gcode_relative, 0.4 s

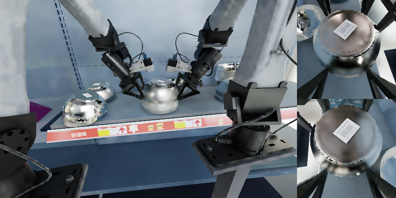R 263 -183 59, 18 61 -77, 97 -25 2, 92. L 298 -42 66, -14 -61 -78, -97 25 -3, 91. Camera -171 20 244, 90 -16 -41, -20 -98 -5

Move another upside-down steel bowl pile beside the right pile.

T1 G91 G1 X-8.4 Y0.2 Z-17.5 A-0.8 B1.5 C0.0 S91.8
T2 G91 G1 X-5.4 Y4.4 Z-22.1 A0.6 B0.9 C0.2 S92.1
